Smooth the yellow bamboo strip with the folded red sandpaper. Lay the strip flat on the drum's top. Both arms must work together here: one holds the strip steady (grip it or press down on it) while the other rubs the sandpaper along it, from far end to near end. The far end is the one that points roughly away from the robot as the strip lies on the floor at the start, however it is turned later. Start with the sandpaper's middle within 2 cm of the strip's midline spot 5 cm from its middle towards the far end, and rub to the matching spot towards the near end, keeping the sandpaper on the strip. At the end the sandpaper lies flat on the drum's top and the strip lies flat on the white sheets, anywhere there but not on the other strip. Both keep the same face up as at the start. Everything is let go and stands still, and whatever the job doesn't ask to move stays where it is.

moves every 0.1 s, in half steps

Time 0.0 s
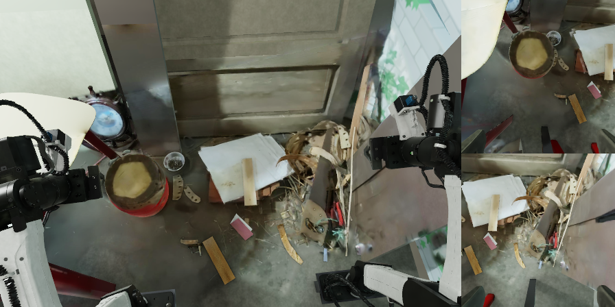C565 R588657326495589546599500511094 L411656307495588548599498513094

L503508504
L507516507498498502500
L517538512496496502500
L526550517496494502500
L528560520494490501500
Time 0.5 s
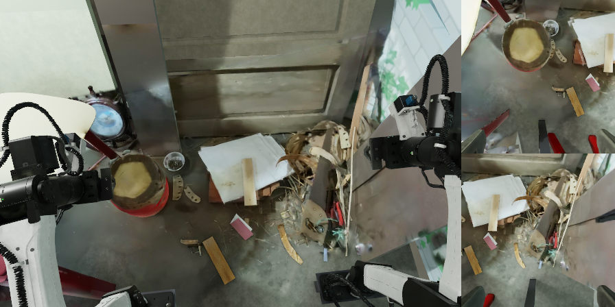C565 R588657326495589546599500511094 L415665307497591541599497512094

L528558521496488503500
L525558525498486504500
L513538522502486504500
L511542522502486504500
L515550522500486504500
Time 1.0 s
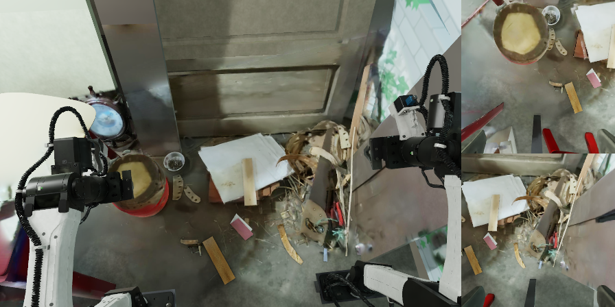C565 R588657326495589546599500511094 L421678309496594534599499517094

L526568521496488503500
L520554519496488503500
L518554520498488504500
L520560519498488504500
L527574513495488505500
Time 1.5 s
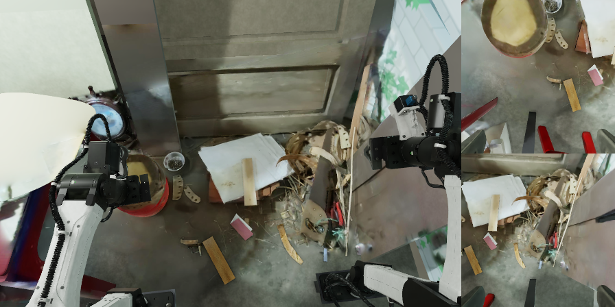C565 R588657326495589546599500511094 L427691310494596527598500520094

L519558512496488503500
L519556512500488504500
L523558511502488504500
L532574506497488506500
L521552507499490506500
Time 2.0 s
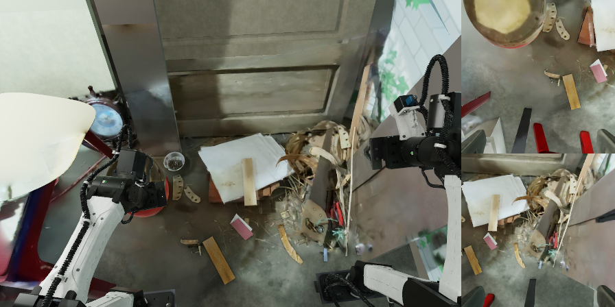C565 R588657326495589546599500511094 L434705309493598521597502523094

L519552508502488504500
L519556506503488504500
L528572499500488504500
L520554500499490506500
L520552502502488504500
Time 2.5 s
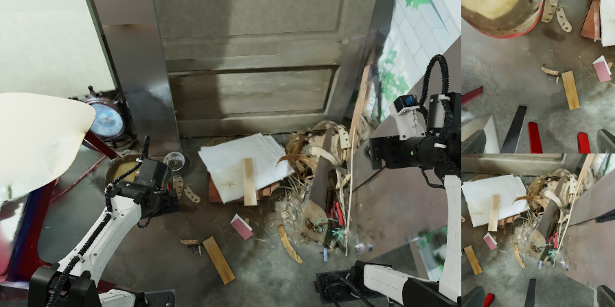C565 R588657326495589546599500511094 L440717307491598517596504527094

L522556503503488504500
L529574495502488504500
L519556496499490506500
L518552500503490504500
L522556501505488505500
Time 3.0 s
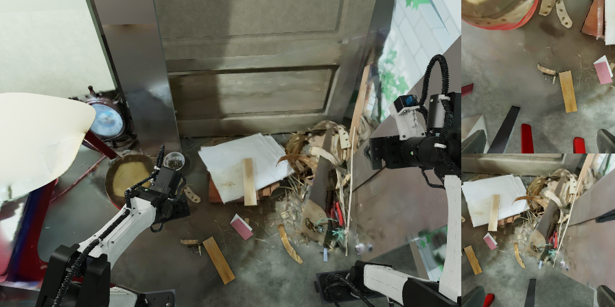C565 R588657326495589546599500511094 L445729305490598516595505531094

L527574491502490504500
L530582486499488506500
L529578489502488504500
L531576492503486504500
L531576490506486503500
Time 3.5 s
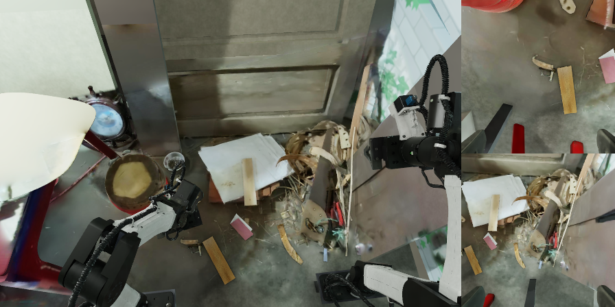C565 R588657326495589546599500511094 L452745301488599511594507534094

L530578488506486503500
L530578486506488503500
L530578486506488503500
L528578485506488503500
L528578483506486503500
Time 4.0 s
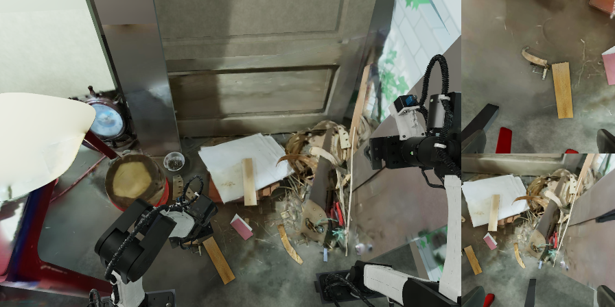C565 R588657326495589546599500511094 L460761296488599510592507538094

L530578484506486501500
L534576486506486499500
L537576490508488497500
L530550500508490497500
L532550502508490497500
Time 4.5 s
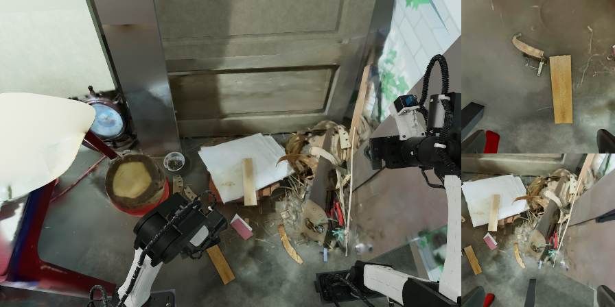C565 R588657326495589546599500511094 L465776291488599510590507542094

L536556498509490495500
L538574486504490497500
L524556485502492498500
L524556487504490498500
L530560486504490497500
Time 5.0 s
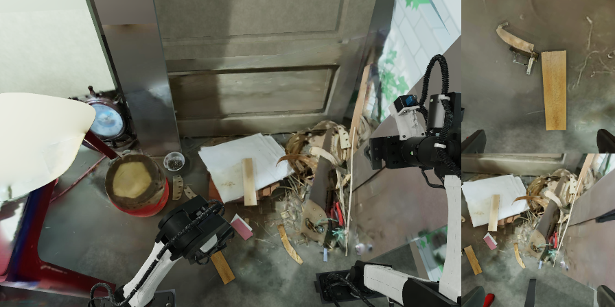C565 R588657326495589546599500511094 L470787288489599512589504545094

L533578478504490497500
L521556480502492498500
L518556482502490496500
L522562483502490496500
L527578475502492496500
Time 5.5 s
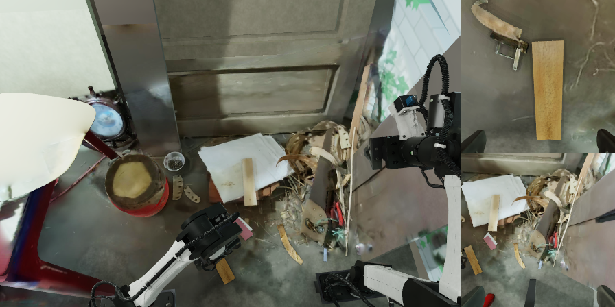C565 R588657326495589546599500511094 L475800284491599513588501548094

L520582470500494498500
L511574475500492498500
L506566483500492498500
L501544488500494500500
L499536490
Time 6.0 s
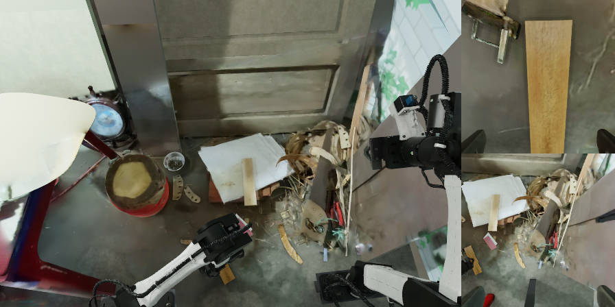C565 R588657326495589546599500511094 L478812280493599514586499550094

L497534494
L493536493
L489534489
L485524488
L489522491
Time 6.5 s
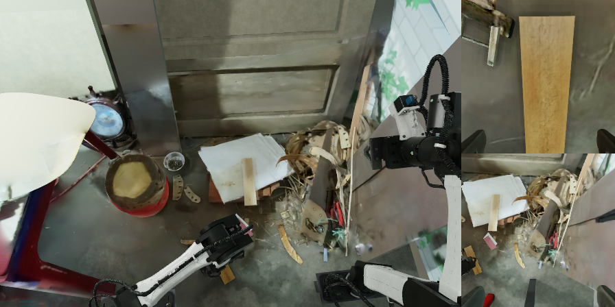C565 R588657326495589546599500511094 L479817280493599515586498551094

L489524491
L489522491
L487512492
L487500494499500506500
L489500495499500506500
L488500497499500506500
L492500497
L490500497
L488500497
L490500497
L490500497
L490500497
L490500497
L490500497
L490500497
L490500497
L492500497
L487512492497500508500
L482522486495500511500
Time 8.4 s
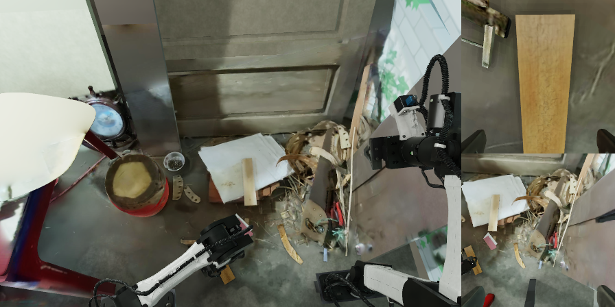C565 R588657326495589546599500511094 L479819281494599515586498551094

L484532486495500511500
L482540482495500511500
L474538479494500513500
L470536478492500515500
L470532480494500513500
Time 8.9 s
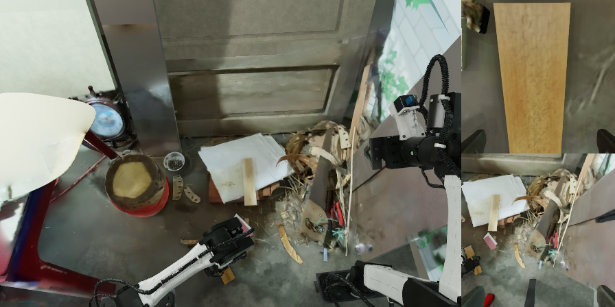C565 R588657326495589546599500511094 L482824281495599516586497551094

L470532482494500513500
L468524480494500513500
L470522480494500513500
L470520482495500511500
L476518485495500511500
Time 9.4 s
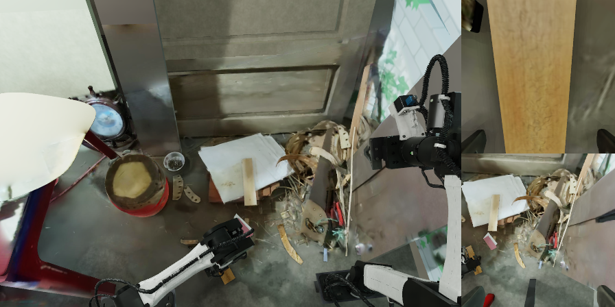C565 R588657326495589546599500511094 L481827281494599515586498551094

L479514489497500508500
L483510492497500508500
L485508494499500506500
L485508494
L485508494
L485508494
L485508494
L485508494
L487508494
L487508494
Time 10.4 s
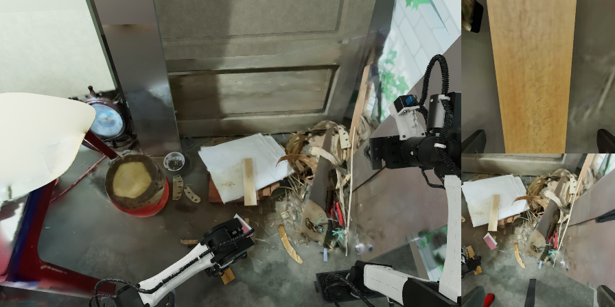C565 R588657326495589546599500511094 L481827281493599515586499551094

L487508494
L487508494
L487508494
L487508494
L487508494
L487508494
L487508494500500504460
L487508494500500504460
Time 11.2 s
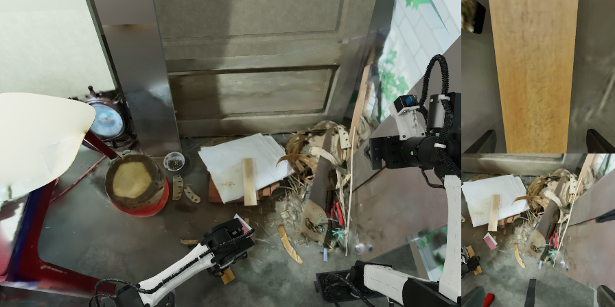C565 R588657326495589546599500511094 L481827281492599515586499551066

L489504495500500502460
L491498495498500502460
L491498495498500502460
L493498495498500502460
L493498493498500502460
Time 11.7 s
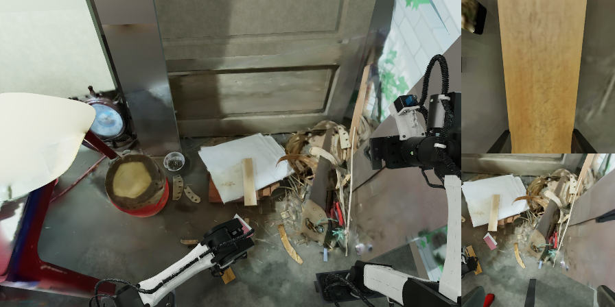C565 R588657326495589546599500511094 L481827281492599515586499551049

L498484498500500500490
L502472502
L502452502
L502432502500500500490
L515416510
L526412517
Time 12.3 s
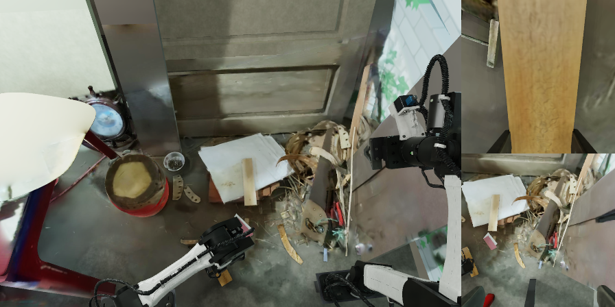C565 R588657326495589546599500511094 L478820280490599514586501551049

L524428517
L515444510
L506470503
L500484500
L498492500
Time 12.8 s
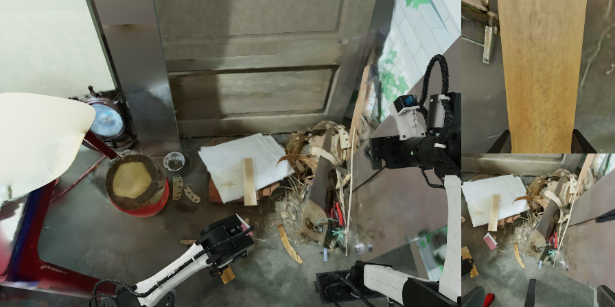C565 R588657326495589546599500511094 L480815281492599515586499551049

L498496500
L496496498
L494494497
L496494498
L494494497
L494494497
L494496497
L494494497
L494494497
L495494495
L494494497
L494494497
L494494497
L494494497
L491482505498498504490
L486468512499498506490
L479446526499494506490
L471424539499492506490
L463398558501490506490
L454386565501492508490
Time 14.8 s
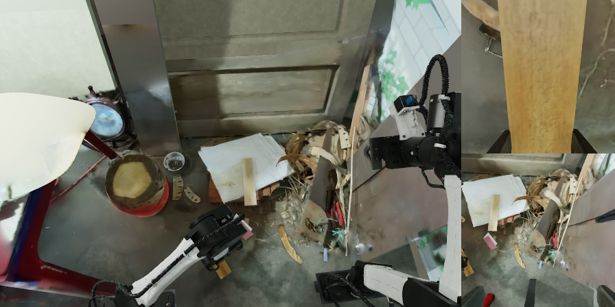C565 R588657326495589546599500511094 L475805286489598514582501557039

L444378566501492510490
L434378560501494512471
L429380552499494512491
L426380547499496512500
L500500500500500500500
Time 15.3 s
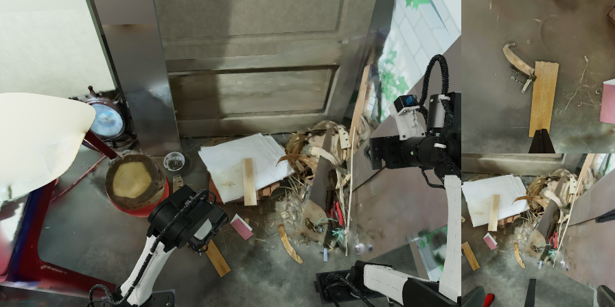C565 R588657326495589546599500511094 L464783299485598515576502565000

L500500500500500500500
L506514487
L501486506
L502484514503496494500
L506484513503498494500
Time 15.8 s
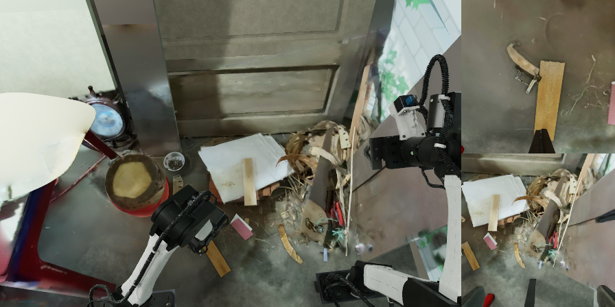C565 R588657326495589546599500511094 L464786297483598513577505564000

L507484511503498494500
L509484511505498495500
L509484511505498495500
L515498506503500494540
L522512501503500492540
L534534488501502490540
L543558475501506490540
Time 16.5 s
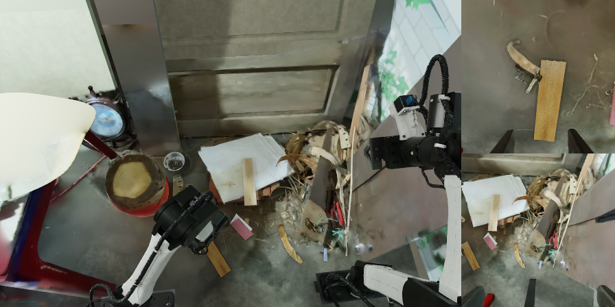C565 R588657326495589546599500511094 L464789295483598512577505563055

L543548481501504488540
L548548486504504486529
L556552491506502483513
L560566485506504483505
L555574478504504482500
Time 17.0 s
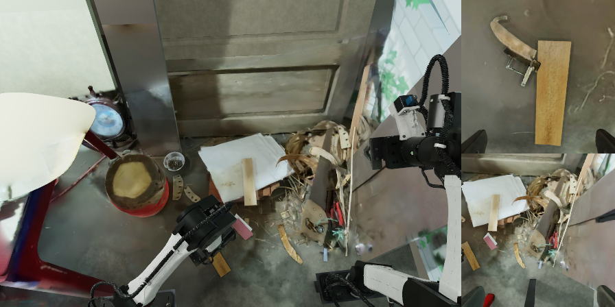C565 R588657326495589546599500511094 L470802288485598513581505559092

L546568483504502484500
L541558493504500484500
L536536500504498484500
L532530506504498486500
L525528507501498488500
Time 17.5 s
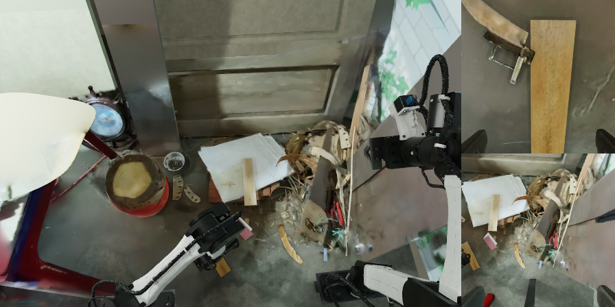C565 R588657326495589546599500511094 L473812286488598514581502558092

L521532507501500490500
L518528502501500492500
L516518502501500492500
L518514502501500492500
L518516504501500492500
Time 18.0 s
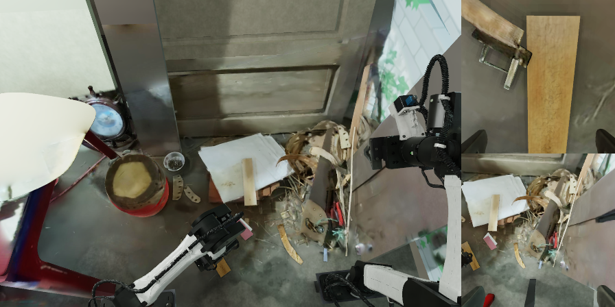C565 R588657326495589546599500511094 L473816286489598514581501558092

L518514504501500492500
L517504506501500492500
L517492508501500494500
L517492508501500494500
L517492508501500494500
L517492508501500494500
L517492508501500494500
L517492508501500494500
L517492508501500494500
L515492508503500494500
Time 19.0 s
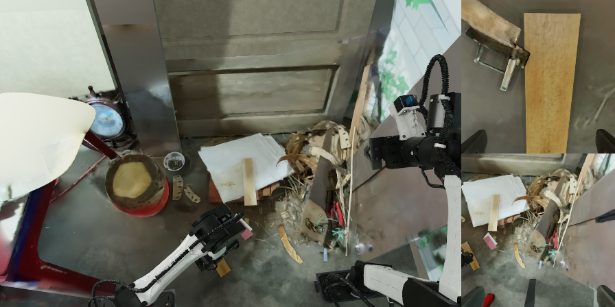C565 R588657326495589546599500511094 L473817286489598514581501558092

L515492510503500494500
L513494510
L513494510
L513494508
L513494508
L513494510
L513494510
L511494507
L511494507
L513494510
L513494510
L511498505
L510506497500502498500
L509510495500504500500
L509510495
L503508494
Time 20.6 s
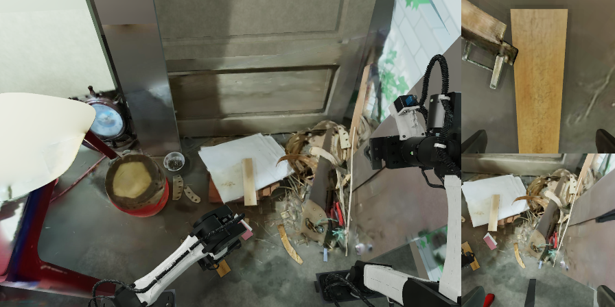C565 R588657326495589546599500511094 L476817287491599515582499557092

L493508491
L491508489
L491508489
L491508489
L491508489
L491508489
L491508491
L491508491
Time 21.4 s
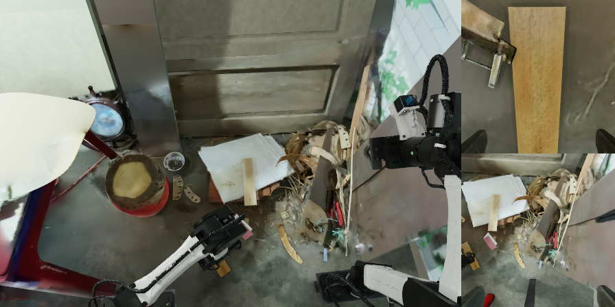C565 R588657326495589546599500511094 L476818286491599515583499556092

L491508493
L491508493
L493508493
L491506493
L493506493
L491506493
L491506493
L491506493
L491506493
L491506493
L493506493
L495504495
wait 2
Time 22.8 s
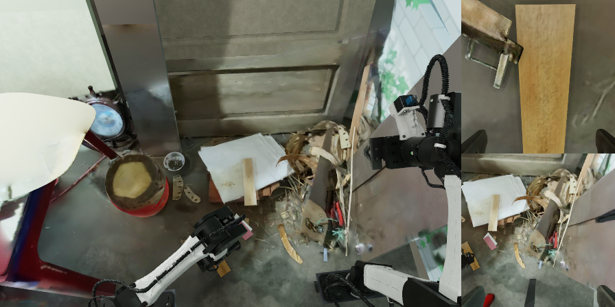C565 R588657326495589546599500511094 L475818285490599514582500557092

hold
L498512496
L495524489498500502500
L497532490
L501532494
L504528498
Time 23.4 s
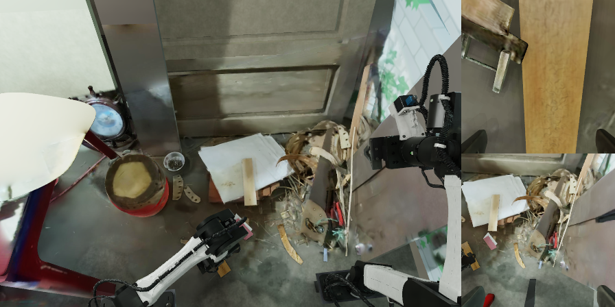C565 R588657326495589546599500511094 L474824284489599513583502556092

L506524503
L504522502
L502520500
L500516498
L500500500
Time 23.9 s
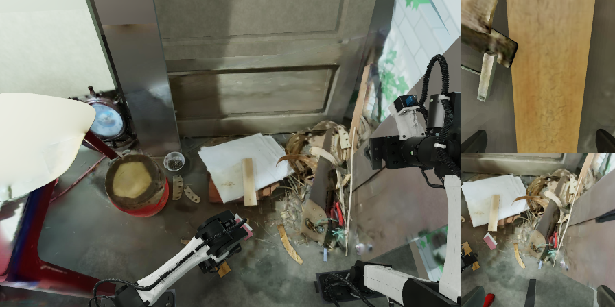C565 R588657326495589546599500511094 L475827284490599513582501557092

hold
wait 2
L500504498500502502483
L502508498498502502483
L500512496498502504489
L493514491495504505500
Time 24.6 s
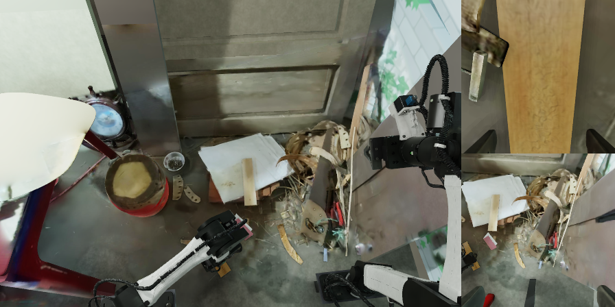C565 R588657326495589546599500511094 L476827285490598514582500557076

L497516494495504505500
L498518496495502505500
L502514498496502502500
L506512503
L509510505498500496500
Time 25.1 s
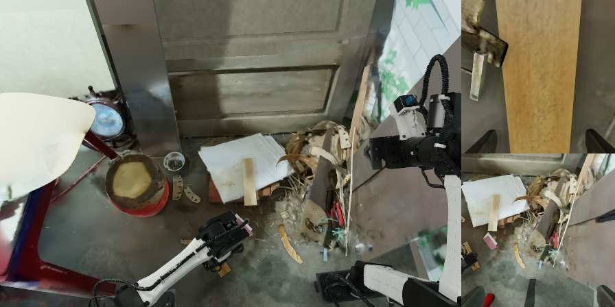C565 R588657326495589546599500511094 L476827285488598514583502556075

L513508508
L513508508499500494460
L513508508499500494460
L502508500498500498460
L497506496498502500460
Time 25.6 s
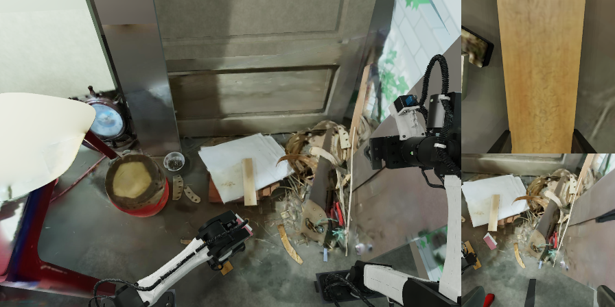C565 R588657326495589546599500511094 L479827287490598515583500556049

L497506496496502500460
L495506495496500500460
L495506495
L495506495
L497506496
L497506496
L497506496
L495506495
L497506496
L497506496
L497506496
L497506496
L497506496
L497506496
L497506496
L500494498498502498490
L504482500
L504460500
L506440501
L509422507
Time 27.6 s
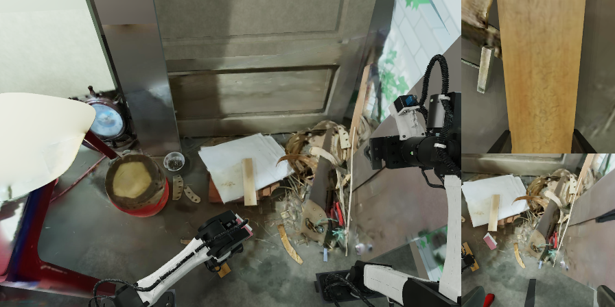C565 R588657326495589546599500511094 L476824284488599512583503556049

L526414521
L531428526505500495490
L522442521
L507468511
L496484502
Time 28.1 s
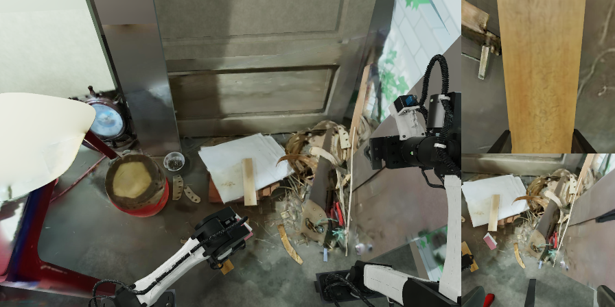C565 R588657326495589546599500511094 L480816287491599514583499556049

L496494502
L498498504
L494498501
L494498501
L494498501
L494498499
L494498501
L494498501
L494498501
L494498499
L494498499
L494498499
L494498501
L494498501
L494498499
L494498499
L496496502
L494496501
L496496502
L496496502
L496496502
L496496502
L496496502
L496496502
L496496502
L496496502
L496496502
L498496502
hold
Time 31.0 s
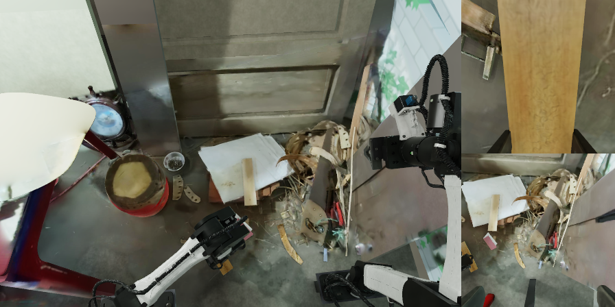C565 R588657326495589546599500511094 L479816286490599513583500556049

hold
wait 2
L497484510
L496470518502500502490
L486446529503496504490
L485426540503494504490
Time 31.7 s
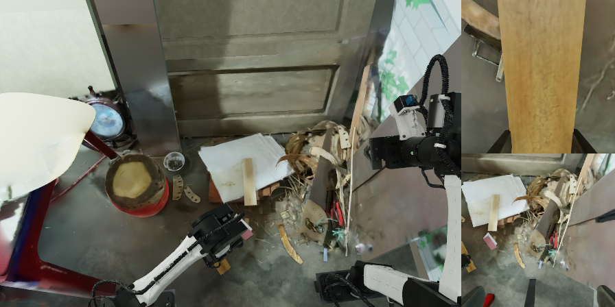C565 R588657326495589546599500511094 L476812287488599512582503558049

L475404553505494505490
L462394560507492505490
L449386556505492509490
L445384554505492511490
L444382550505494511490
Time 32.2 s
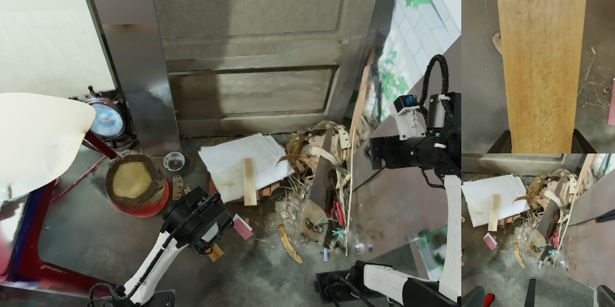C565 R588657326495589546599500511094 L467791297485598512576504565049

L444382550505494511490
L438382545505494511490
L432384542503494512490
L426388547503494510490
L423390555503494510490
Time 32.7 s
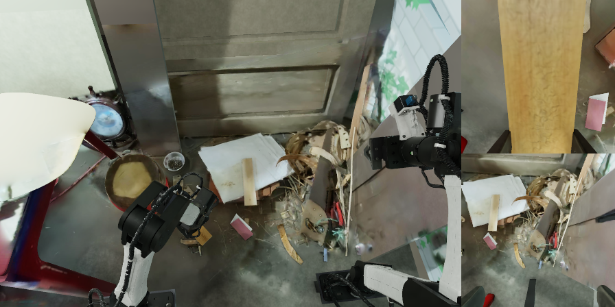C565 R588657326495589546599500511094 L456769308482597514571503571049

L415404554501494506490
L411414554500494504490
L419430557502496500490
L428442560502498498490
L439450557504500497490
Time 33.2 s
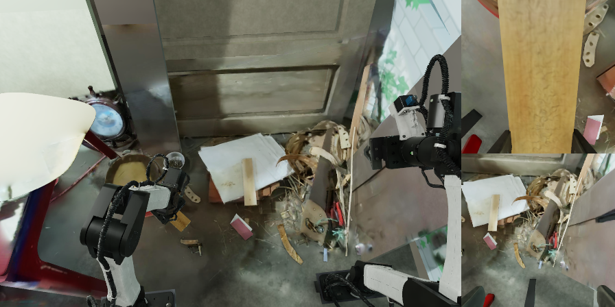C565 R588657326495589546599500511094 L437757316479597510564506577049

L437466553500500496490
L433478550499498494490
L438488549497498494490
L438492549499500492490
L438500545497500492490
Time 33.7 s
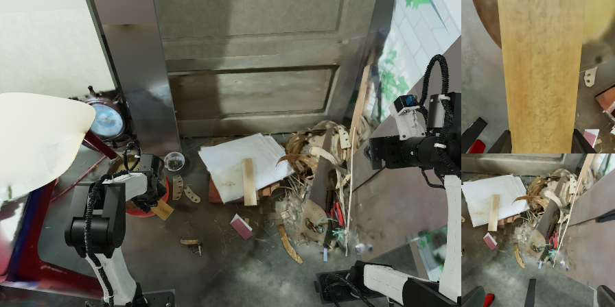C565 R588657326495589546599500511094 L421753323481598507560506580049

L436498543499500490490
L434502548501498490490
L433506552503498490490
L442510549503500490490
L456534545507502493490
